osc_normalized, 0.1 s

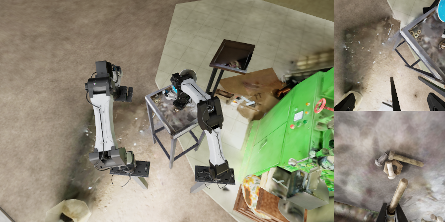R 366 -30 58, -7 -4 -100, 86 -51 -4, 11. L 268 271 302, 47 -1 -88, -1 -100 1, 95. Camera -191 20 988, 50 3 -87, 8 -100 1

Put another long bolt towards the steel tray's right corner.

[0.001, -0.002, 0.000, 0.000, 0.000, 0.000, 0.86, 0.000, 0.000, 0.000, 0.000, 0.000, 0.000, -1.00]
